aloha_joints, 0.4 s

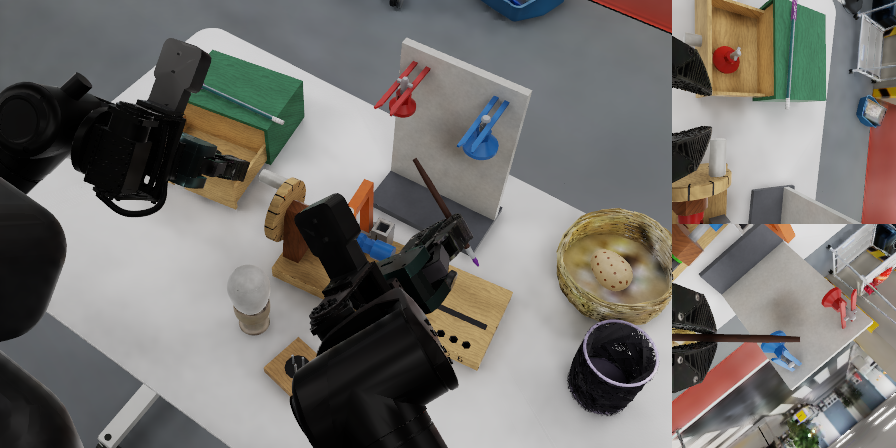R joints -30 -42 50 -134 -26 68 -36, 531 -117 224, 94 10 -34, 32 -64 70, 7. L joints -15 24 -11 -121 92 61 83, 488 198 161, 65 10 -75, 16 -99 0, 30. Camera 18 -325 967, 47 34 -81, 59 -81 0
[-0.260, 0.425, -0.189, -2.110, 1.606, 1.072, 1.448, 0.32, -0.520, -0.732, 0.873, -2.345, -0.451, 1.183, -0.631, 0.07]

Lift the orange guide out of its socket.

[-0.300, 0.306, -0.358, -2.123, 1.388, 0.996, 1.440, 0.32, -0.673, -0.770, 0.958, -2.359, -0.456, 1.381, -0.548, 0.00]
